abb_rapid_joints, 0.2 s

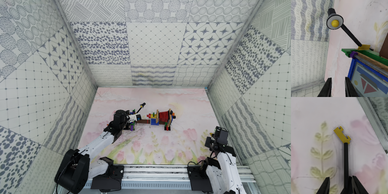R joints -22 40 21 -40 9 2, 170 -397 65, 40 -33 -86, -44 -89 14, 34. L joints -22 68 32 8 -9 71, 353 194 152, 85 -19 -49, -52 -17 -84, 22. Camera -95 65 906, 62 1 -78, 1 -100 0
T_ROB_R: MoveAbsJ [-21.6,40.5,20.5,-40.4,9.3,1.6], vmax, fine, tool0;
T_ROB_R: g_MoveTo 34.2;
T_ROB_L: MoveAbsJ [-21.5,68.4,31.6,8.4,-9.0,71.0], vmax, fine, tool0;
T_ROB_L: g_MoveTo 22.3;

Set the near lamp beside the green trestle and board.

T_ROB_R: MoveAbsJ [-21.8,41.3,20.5,-39.7,11.6,1.1], vmax, fine, tool0;
T_ROB_R: g_MoveTo 33.9;
